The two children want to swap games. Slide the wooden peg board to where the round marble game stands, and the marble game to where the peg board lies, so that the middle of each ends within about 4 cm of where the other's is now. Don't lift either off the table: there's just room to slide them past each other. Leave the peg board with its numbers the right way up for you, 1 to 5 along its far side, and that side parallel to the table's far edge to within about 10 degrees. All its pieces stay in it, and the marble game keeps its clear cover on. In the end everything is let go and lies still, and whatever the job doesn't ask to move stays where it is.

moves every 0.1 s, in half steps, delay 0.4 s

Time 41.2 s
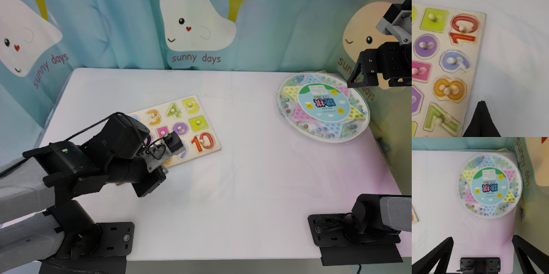C559 R589581333498593536600501504091 L474628300546584529554500416000

hold
hold
hold
hold
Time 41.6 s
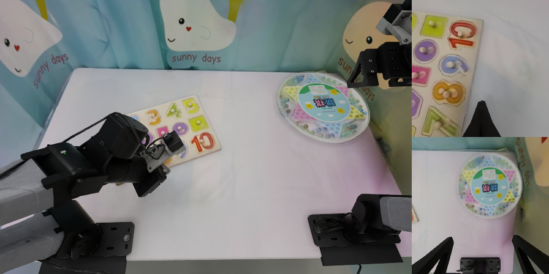C559 R589581333498593536600501504091 L475627301549582530553499415000

L497514503
L496528505
L496540505
L496544505
L499534508
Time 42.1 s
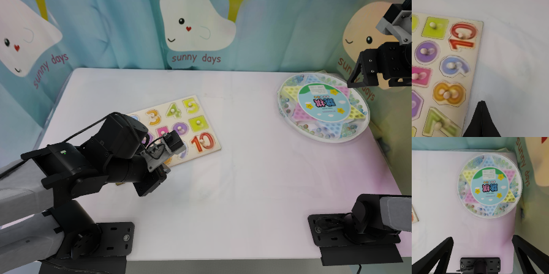C559 R589581333498593536600501504091 L476627301549582530553499415000

L503522510
L505514508504500495500
L500518504
L495518507
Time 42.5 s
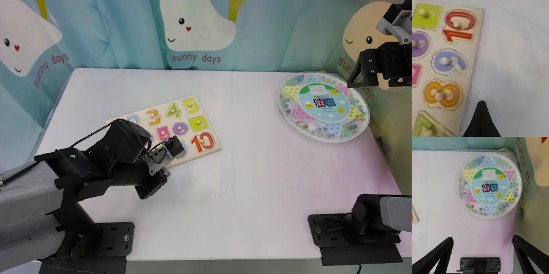C559 R589581333498593536600501504091 L475633300548583529553499415000

L488518508
L485516516
L482518519
L477518521495502507500
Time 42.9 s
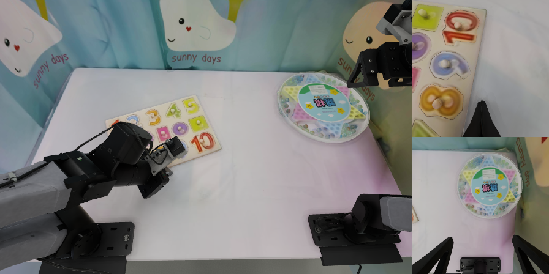C559 R589581333498593536600501504091 L476635302550581531553500415000

L474518524495504509500
L465518536496504511500
L460518545496504511500
L457518550497504514500
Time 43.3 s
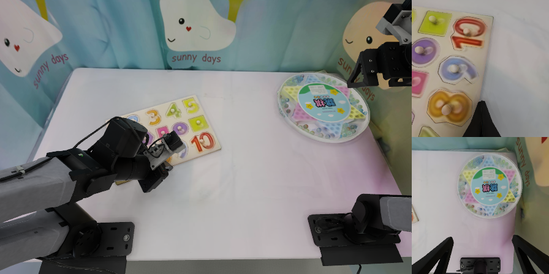C559 R589581333498593536600501504091 L476635306553578532553499415000

L456518549497504514500
L456520548495506513500
L454522547494506515500
L455522545494506515500
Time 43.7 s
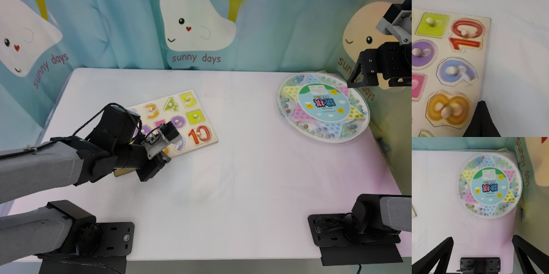C559 R589581333498593536600501504091 L474635313555578530551497414000

L457522539492504514500
L462522528491504514500
L465522519491502514500
L474516495489500513500
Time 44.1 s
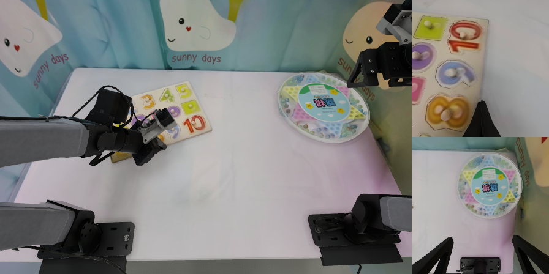C559 R589581333498593536600501504091 L470635323556577530549498413000

L481510476489498513500
L486484465489498513500
L491460456489496511500
L501434464491490507500
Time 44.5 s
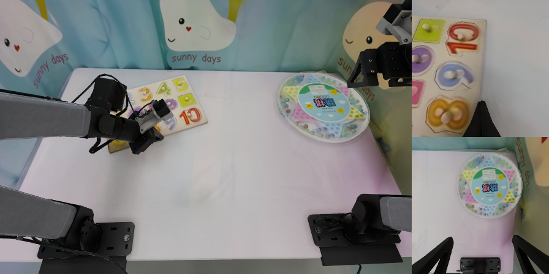C559 R589581333498593536600501504091 L467635330556577529546500411000

L513422477490484503500
L529428502489460500500
L540440524489440496500
L561458547492408493500
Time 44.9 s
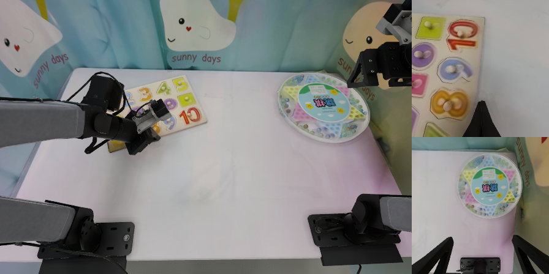C559 R589581333498593536600501504091 L466631328553579530547502412000

L572464576497382490500
L582472606508362490500
L577482625517348489500
L570498631525340490500
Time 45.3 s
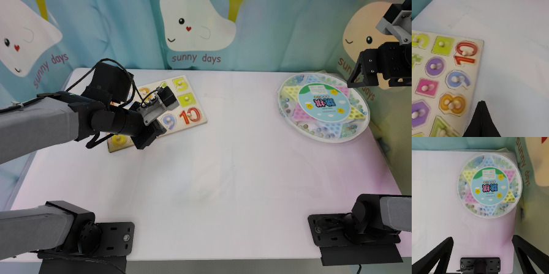C559 R589581333498593536600501504091 L473621327549580536558501419000

L565506627531340492500
L545516607529356496500
L522524579525374503500
L486522544518404509500
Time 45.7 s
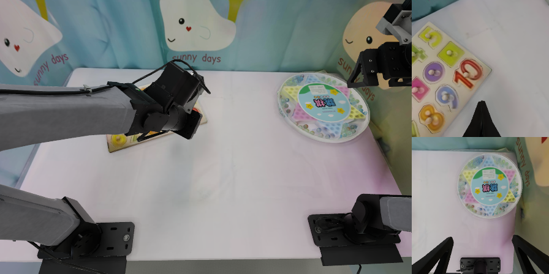C559 R589581333498593536600501504091 L491621338523581554591501459000

L471516521512430513500
L458508499506456517500
L460500491504472519500
L466500489502484518500
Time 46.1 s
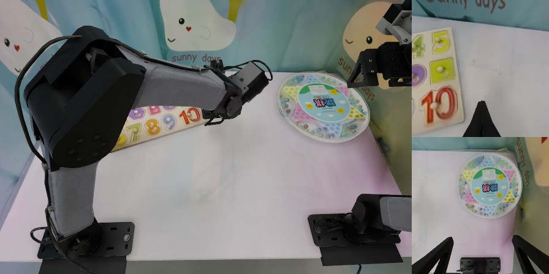C559 R589581333498593536600501504091 L509626356489575566598497521000

L474500490502490518500
L478502491502494518500
L479502492502494518500
L481502495501496515500
